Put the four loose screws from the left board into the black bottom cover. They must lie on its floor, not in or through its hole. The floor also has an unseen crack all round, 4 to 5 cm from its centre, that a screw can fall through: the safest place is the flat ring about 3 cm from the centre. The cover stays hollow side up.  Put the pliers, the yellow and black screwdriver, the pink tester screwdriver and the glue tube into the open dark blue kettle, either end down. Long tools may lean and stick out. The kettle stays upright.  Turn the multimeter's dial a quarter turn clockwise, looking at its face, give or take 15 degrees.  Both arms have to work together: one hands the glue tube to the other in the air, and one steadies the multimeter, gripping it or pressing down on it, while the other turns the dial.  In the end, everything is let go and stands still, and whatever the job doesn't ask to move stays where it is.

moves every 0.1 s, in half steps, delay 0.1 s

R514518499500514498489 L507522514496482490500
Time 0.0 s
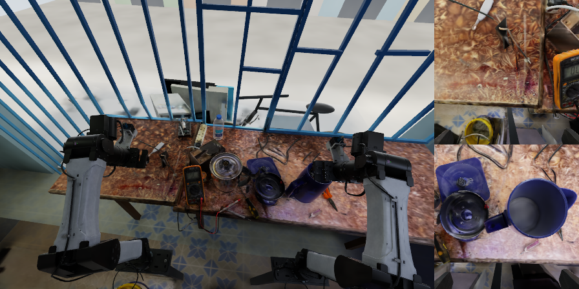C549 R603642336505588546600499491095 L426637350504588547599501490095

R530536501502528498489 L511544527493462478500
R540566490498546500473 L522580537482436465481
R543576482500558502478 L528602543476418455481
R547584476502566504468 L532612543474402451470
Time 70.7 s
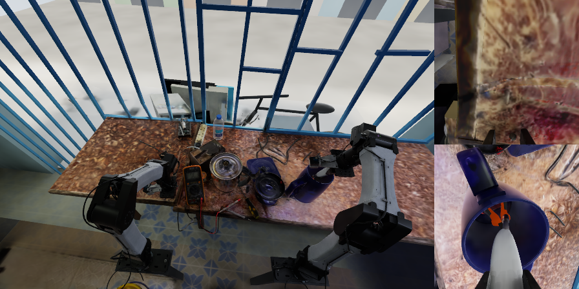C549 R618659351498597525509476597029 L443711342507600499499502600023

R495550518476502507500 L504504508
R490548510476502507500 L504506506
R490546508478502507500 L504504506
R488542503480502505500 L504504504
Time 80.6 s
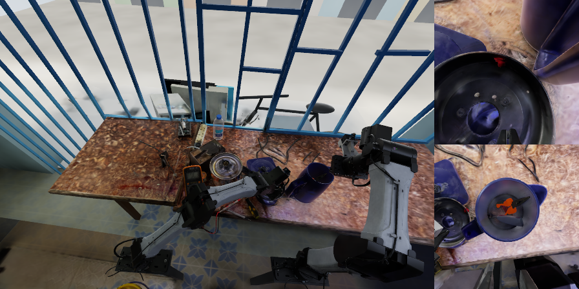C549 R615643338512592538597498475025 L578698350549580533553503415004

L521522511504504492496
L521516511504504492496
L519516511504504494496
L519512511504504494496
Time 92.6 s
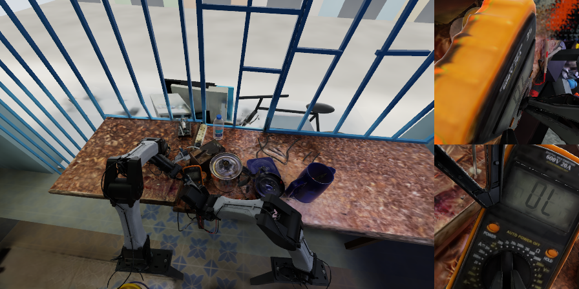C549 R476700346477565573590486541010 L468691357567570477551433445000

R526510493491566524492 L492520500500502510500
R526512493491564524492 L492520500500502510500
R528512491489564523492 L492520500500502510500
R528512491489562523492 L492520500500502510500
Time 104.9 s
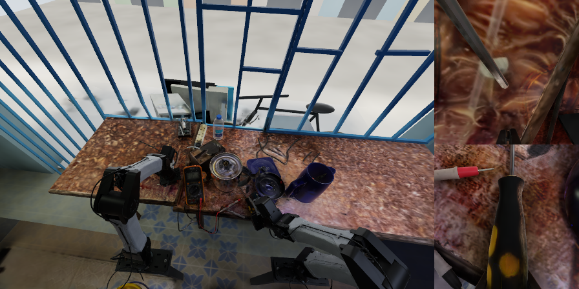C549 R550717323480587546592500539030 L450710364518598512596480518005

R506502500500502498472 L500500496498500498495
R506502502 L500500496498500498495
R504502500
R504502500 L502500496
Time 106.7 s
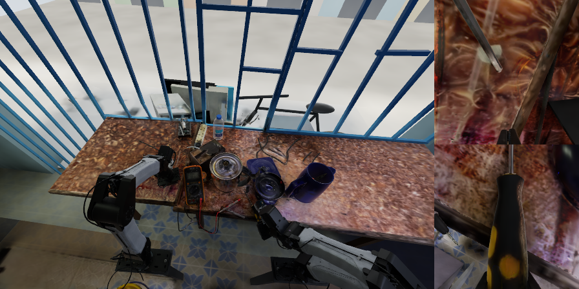C549 R558717312487589543592495539029 L451705362520597517596477517004

R497478484500500506490 L496478510508500502497
R493470488502502508490 L496486508
R492464494504502508490 L496494506
R488454497506502510490 L498496506
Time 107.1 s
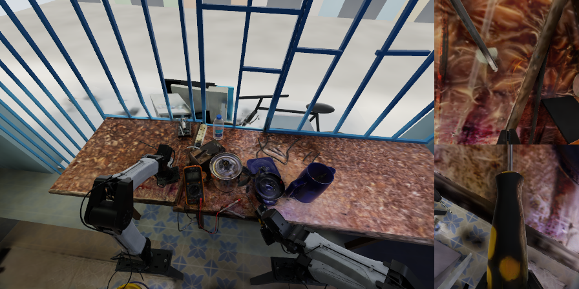C549 R562717306490591539591493540029 L451703363521596519596476517004

R486444501509502512490 L498496506
R471426511515502519490 L500496506
R457412524521502529490 L500498504
R450418534524502531490
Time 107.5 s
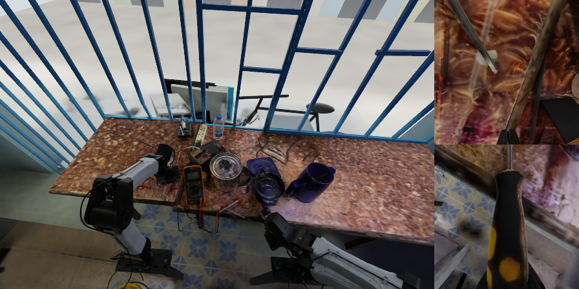C549 R564713301492593537591491541029 L451702364520596520596476516004

R450432538523504529490
R452446538519502525490
R452450540519502525490
R450448544521502525490
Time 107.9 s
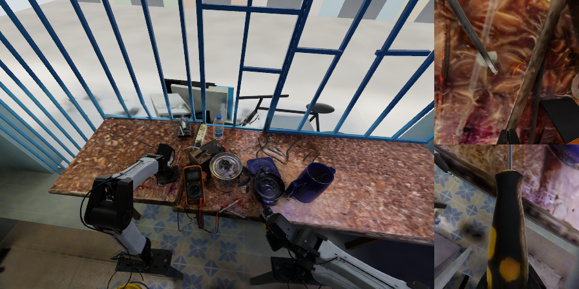C549 R564711301491592538591492540029 L451702364520596520596477516004

R448446545523502527490
R450450542521502525490
R460464536517502521490
R469476528513500515490
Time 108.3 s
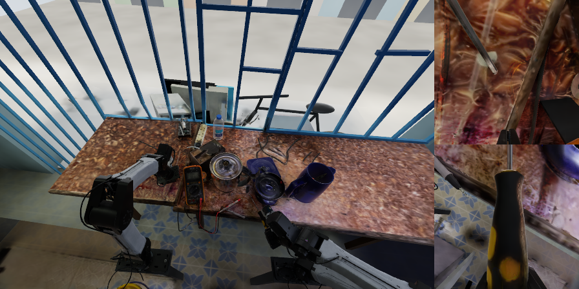C549 R561707304486590542592496539029 L451702364520596520596477516004

R479484519511500512490
R485490513506500508490
R490494508504500506490
R494496504
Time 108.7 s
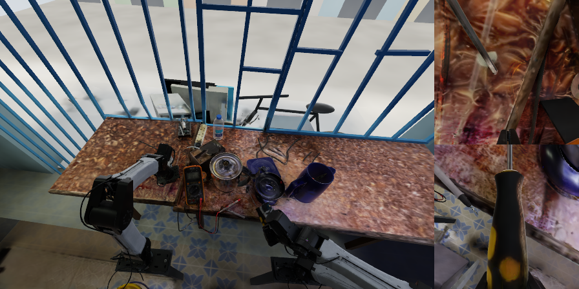C549 R558705306482587546592498539029 L451702364520596520596477516004

hold
hold
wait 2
R534496494497494476490 L493492480496502508497
R566490491496490454490 L486482461493504514497
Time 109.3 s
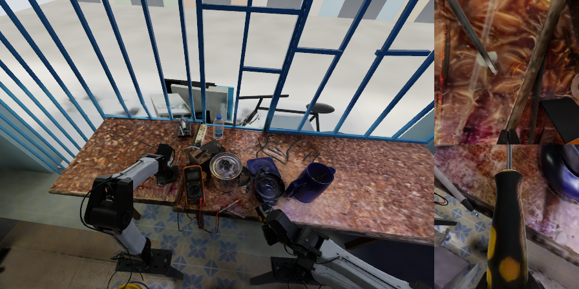C549 R559704307483587546592497540029 L450702363519596519596478517004

R588466498495480432490 L489468432491516522497
R604450505496472418490 L500456412491528528497
R613424517493464406490 L525458391489548531497
R617408524491458400490 L540468374486562535497
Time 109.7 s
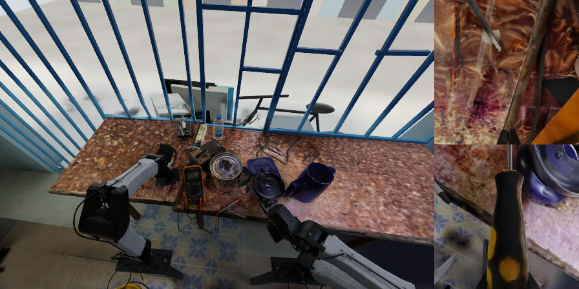C549 R568694310503588547584473546029 L453694355511598518599488505004

R618392530487458399490 L560484365486578533497
R616386534483458399490 L572490364486586533497
R610384533477462403490 L586494376489590529497
R606380533473466407490 L595496389493592524497
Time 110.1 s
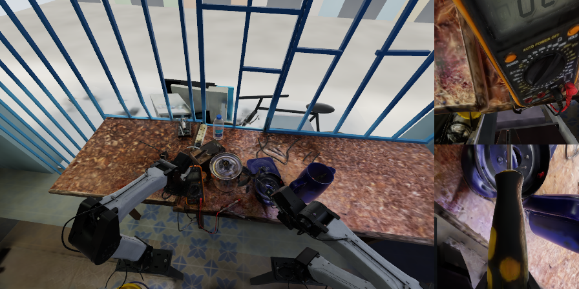C549 R581675320531581549558443558029 L470690335504599511592501460004

R596374533472470413490 L604496415499584516497
R590372536470472417490 L615492438504576510497
R582366536472476423490 L627496470506560506497
R580362536473480429490 L634500490508550504497
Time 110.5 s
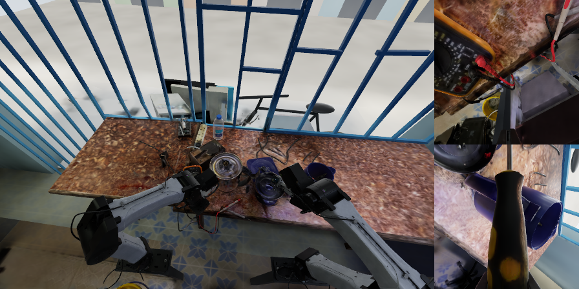C549 R593649331553568550528430566029 L496688321505599511562505422004

R578362532471484431490 L641502519510534498497
R578364530471486433490 L648504539514524491497
R577376524463490432490 L659504554515514485497
R577386522459494432490 L665504560517510481497
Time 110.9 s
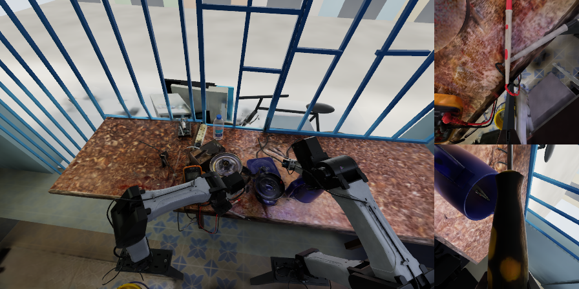C549 R602627339565557551509428569029 L517688325510598515552507415004

R575404520451496432490 L671504558517508475497
R571418519445498433490 L673504554517508471497
R563440519441498441490 L673506548515508469497
R557452521441500447490 L672508546514508467497
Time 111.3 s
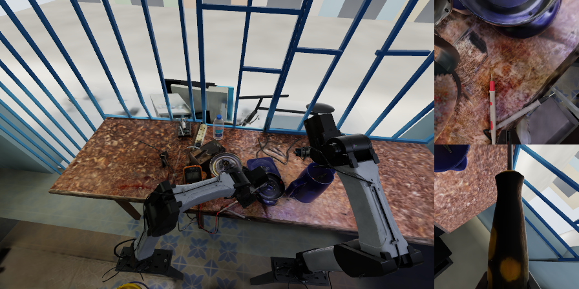C549 R612610346579544543490441580029 L548686335527594523549507413004

R540476508452500460490 L659514548512504467497
R526494497463500472490 L643520553510502465497
R513504487471500481490 L619522558508500468497
R511506487477502485490 L603524561508498468497
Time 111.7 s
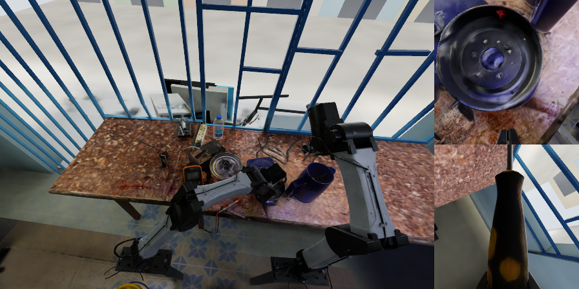C549 R615608348582541540484450585029 L567687343539587528549506413004

R510506490481502487490 L581530550507498474497
R510506492483502489490 L560538545505496478497
R508506494486502491490 L536550532501496486497
R506508498490502492490 L523558521500498490497
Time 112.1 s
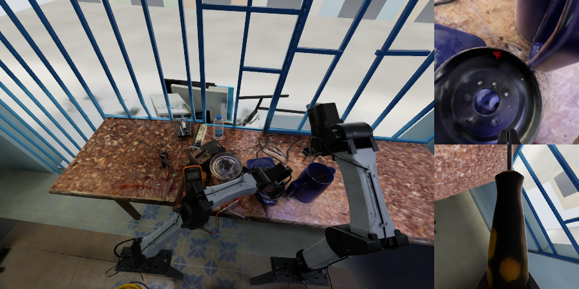C549 R616607346584539537482456588029 L576691349547582532550505414004

R504508500494502496490 L512562509496498494497
R502506500 L502570502494498500497
L502556502
L504544504
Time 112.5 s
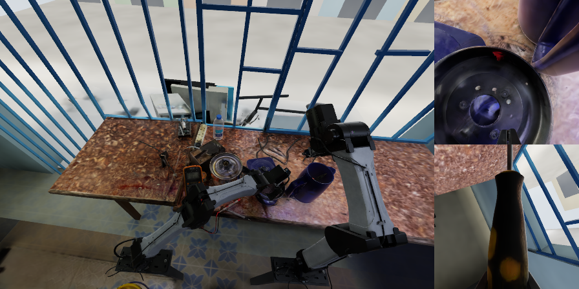C549 R617608346585539536482459589029 L576696349547583531550504414004

L506534504
L504532504
L504534504
L504534504
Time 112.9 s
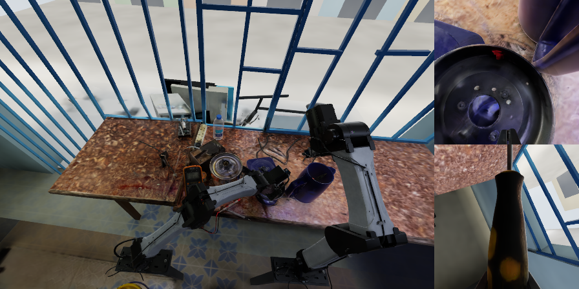C549 R617608346585539535482459589029 L577697349548582531550504414004

L502532502
L498522502
L500506500
L502496502
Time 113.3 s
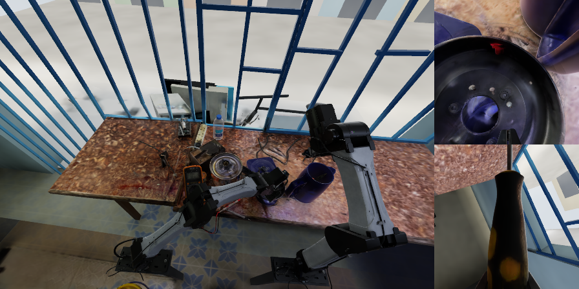C549 R617608346585539535482459589029 L576701349547583530551503414004

L504492500
L502494500
L500496498
L500496498
L500496500
L500496500
L500496500
L500496500
L500496500
R500500500500500500509 L502496500502500498509
L502498502
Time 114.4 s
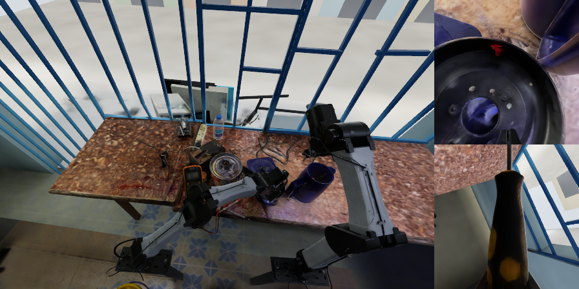C549 R617608346585539535482458589029 L577701350547583530551502414004

L500504500
L500506500
hold
L502494502
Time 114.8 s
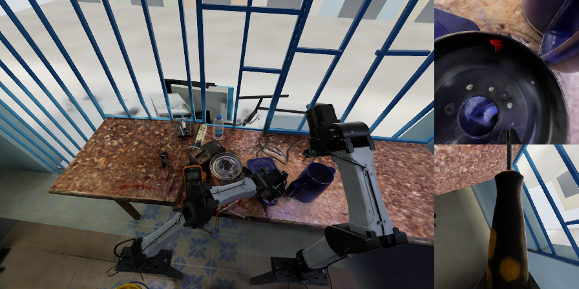C549 R617608346585539535482458589029 L576704349547583530551502414004

L504488502502500498514
L502488502502500498508
L502488502
L502488502
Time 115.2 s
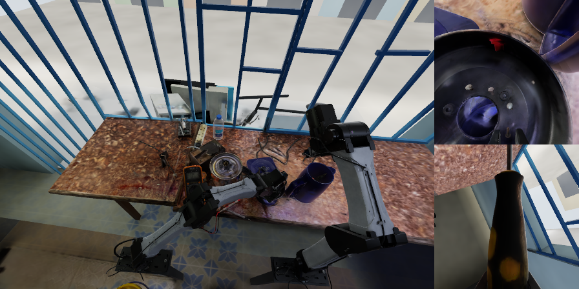C549 R617608346585539535482458589029 L576704349547583530551502414012

L502488502
L502488502
L502490502
L498492500500500500500
L496494498498500502500
L492488496
L490482494496500506500
L488464495498500506500
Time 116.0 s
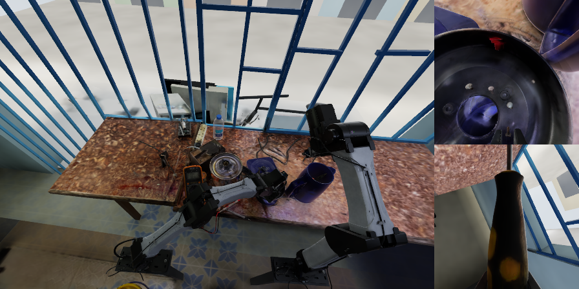C549 R617608346585539535482458589029 L576704349546584530551502414012

L490448496
R500498502 L483444489498502506500
R500498504502500500500 L477438481498504510500
R500512498496498498500 L456438462499508516500
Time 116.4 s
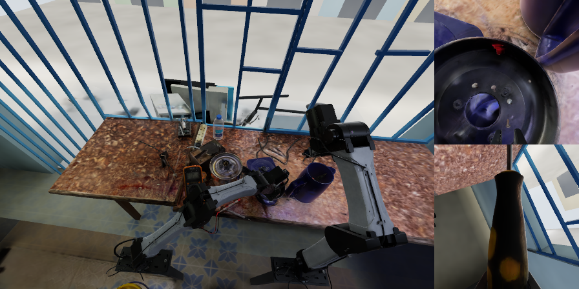C549 R617609346585539535482459589029 L575697348544585529551503414012

R500526492490498496500 L439434447499512522500
R500544490484496495500 L409438430497514530500
R499546486484494495500 L390448415496518536500
R502550496486494499500 L366462412492520540515
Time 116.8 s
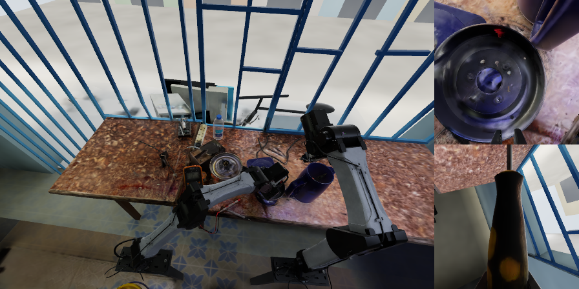C549 R617617346586541531481469593029 L565688341538589526546506411012

R502552508486494501500 L350466419490518541515
R505560526486494503500 L345466435490514537522
R506570534484494505500 L345464447488512533514
R504574536484496507500 L360468459489510527516
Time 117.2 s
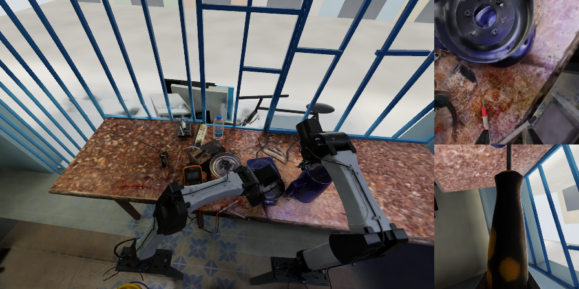C549 R618628347586543528480478596029 L545681330526595519538509408040

R502576538484496509500 L368476468489508523509
R500576538482496509500 L385486474489506519510
R500576534482494507500 L398490471489506517506
R497568526484494507500 L417490474491504514508
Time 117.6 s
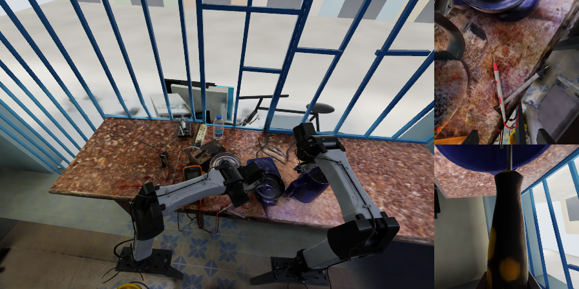C549 R619640352584548524481485597029 L528676327519597517536509407054

R497564520484494507500 L425492476491504512505
R495556518486496507500 L445496481492504510500
R497556516486496507500 L461504484492504508500
R495550512486496505500 L477508485492504508500
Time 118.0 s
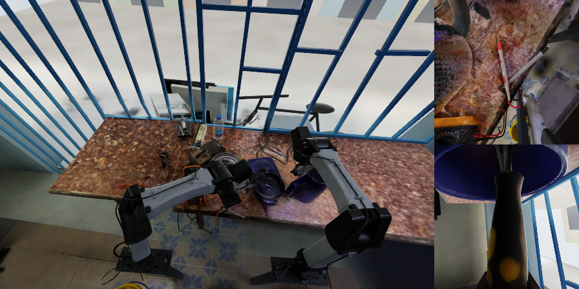C549 R619649354583551521481491598029 L521674326518597516535509407059

R496548510488496505500 L481512485492502508500
R496542506488496505500 L481510487494502508500
R496540504486498505500 L481510489494502508500
R496528502488498503500 L483508489494502506500
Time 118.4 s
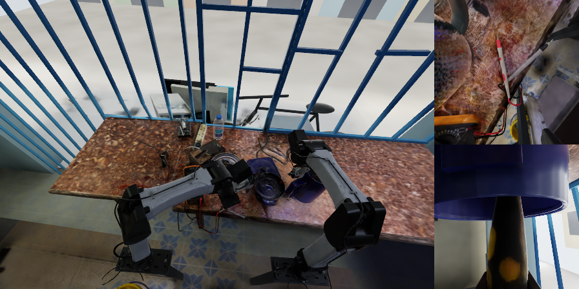C549 R619656355583553519481495598029 L520675325516598514534508406059

R496520502490496502500 L488506493
R496512498492496502518 L494502496
R496508498494498502518
R496506498494498502510
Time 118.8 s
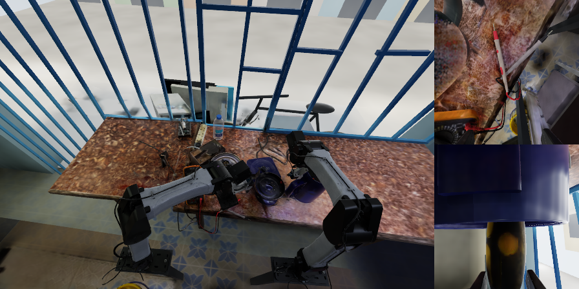C549 R619657356583553519480496598046 L518676324514598512533507406059

R496506496494498502500 L502496502
R496506496494498502500 L502496502
R496506498494498502500 L502496502
R498506498494498502500
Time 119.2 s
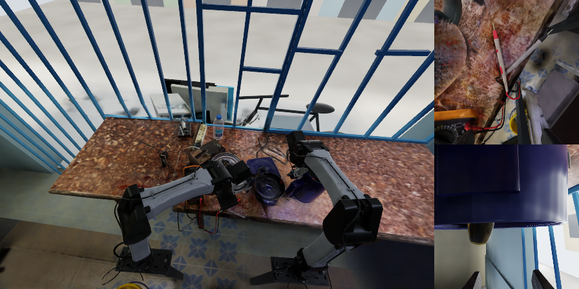C549 R619657356582554519480496598046 L518676324514598512533507406059

R498504498
hold
hold
hold
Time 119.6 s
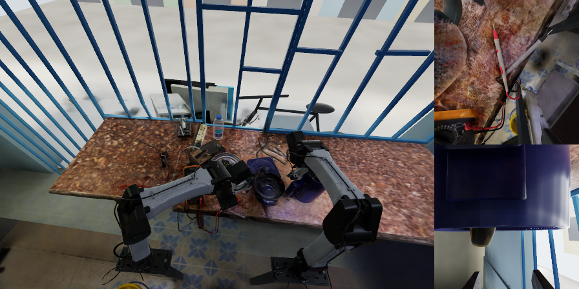C549 R619658355582555518480498598046 L518676324514598512533507406059

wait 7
R492490500504496500500
R482482499508494502500
R474468495512490501500
R464454492518486503500
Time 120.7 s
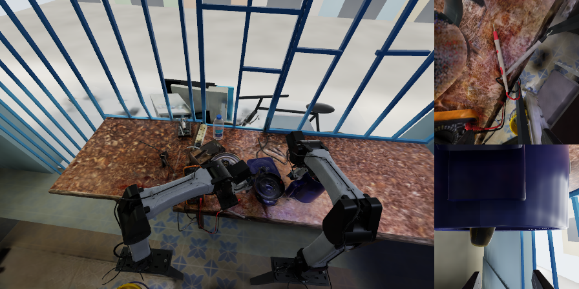C549 R618658356581555520478498598046 L518675324515598512533507406059

R455436488524484503505
R451426484528482505505
R445420483530480507515
R443412483534480508513
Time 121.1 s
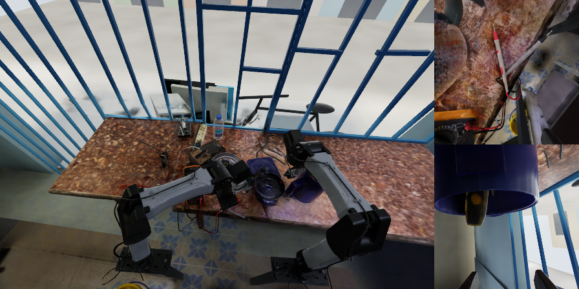C549 R608647355577553536467485593059 L518675324515598512533507406059

R445410485534480508510
R449410486534482508500
R467440488524488507500
R486464491516494505500
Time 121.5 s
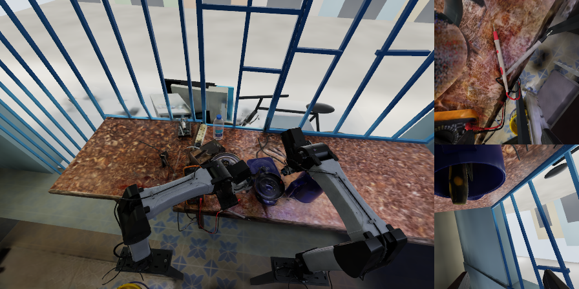C549 R600635354571550550459471587066 L518675324515598512533507406059

R500484492508500502500
R500488494508500502500
R500488494508500502500
R500488496508500502500
R500488496508500502500
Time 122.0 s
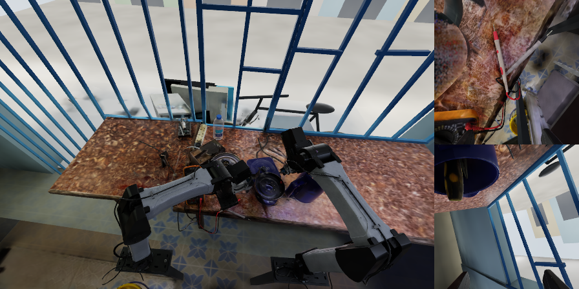C549 R600634353571549551459470586066 L518675324515598512533507406059

R500492498
hold
hold
R500504502
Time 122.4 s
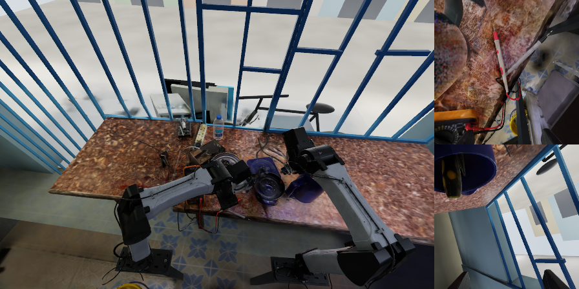C549 R600633353570548552459468585066 L518675324515598512533507406059

hold
hold
hold
hold
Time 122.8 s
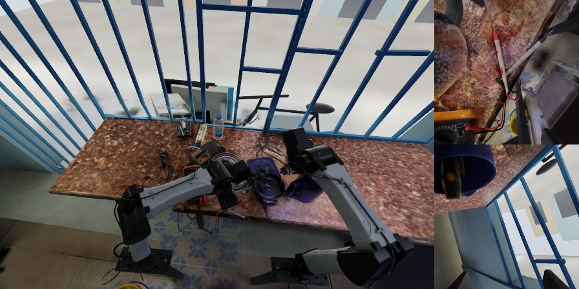C549 R600634353570548552459467585066 L518675324515598512533507406059

hold
hold
hold
hold
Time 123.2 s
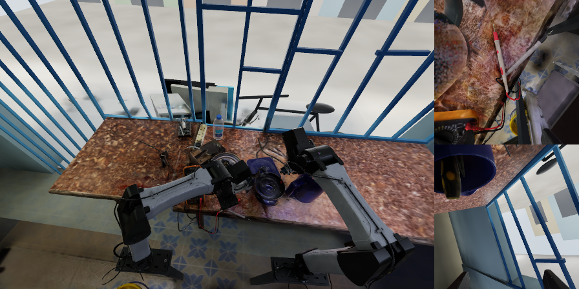C549 R600633353570548552459468585066 L518675324515598512533507406059

hold
hold
hold
hold
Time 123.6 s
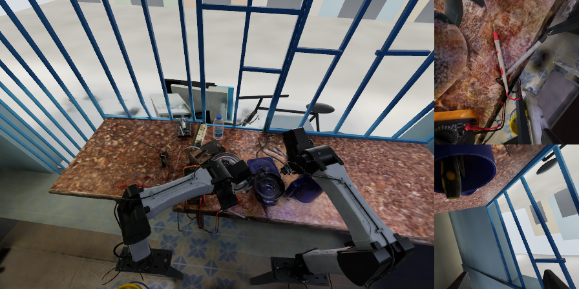C549 R600633353570548552459468585066 L518675324515598512533507406059

hold
hold
hold
hold
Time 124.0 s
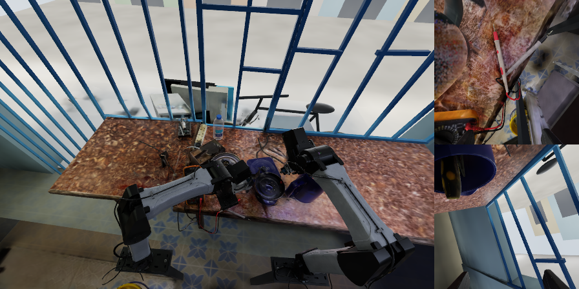C549 R600633353570548552459468585066 L518675324515598512533507406059

done
